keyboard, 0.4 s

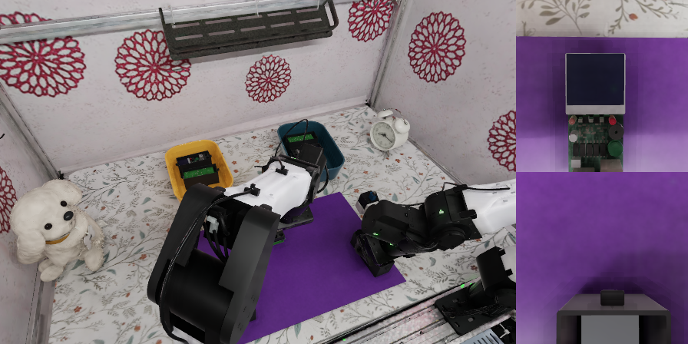R 260 617 386, -19 88 43, 93 2 36, 54. L 48 573 424, -12 93 35, 95 0 32, 68. Camera 651, 0 69 72, 100 0 0

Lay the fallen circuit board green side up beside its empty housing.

L> d1 f1 s1
